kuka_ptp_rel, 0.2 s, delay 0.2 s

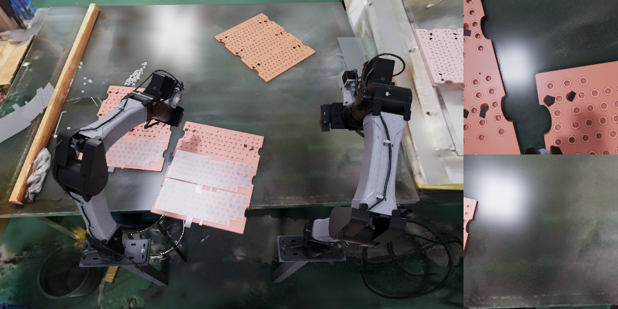R joints -14 76 99 -85 -5 -12, 273 -358 307, 47 -1 -88, -1 -100 0, 92. L joints -22 106 85 -38 0 1, 436 134 129, 48 -19 -86, -39 -92 -2, 11. Camera -194 -45 932, 51 -2 -86, -2 -100 1

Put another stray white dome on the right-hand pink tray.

L: PTP_REL {A1 -2.71, A2 0.59, A3 0.30, A4 -0.13, A5 0.27, A6 -0.06}
L: GRIP(7.6)
